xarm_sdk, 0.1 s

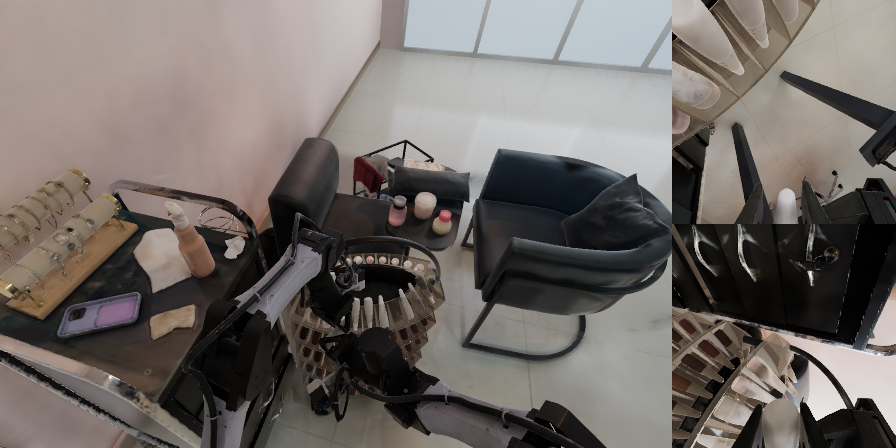R 269 19 389, 59 68 -44, 26 36 90, 22. L 317 -17 388, -26 -31 -91, -61 -68 41, 24. Camera -58 2 1111, 70 -2 -71, -5 -100 -2
right.set_servo_cartesian([269.3, 18.6, 389.4, 116.3, 1.8, 139.9])
right.set_gripper_position(205)
left.set_servo_cartesian([316.7, -17.5, 387.6, 155.9, -0.7, -41.2])
left.set_gripper_position(224)

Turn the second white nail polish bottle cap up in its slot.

right.set_servo_cartesian([269.1, 18.8, 389.3, 116.4, 1.7, 140.0])
right.set_gripper_position(149)
left.set_servo_cartesian([317.1, -16.6, 394.9, 156.5, -2.1, -41.2])
left.set_gripper_position(188)
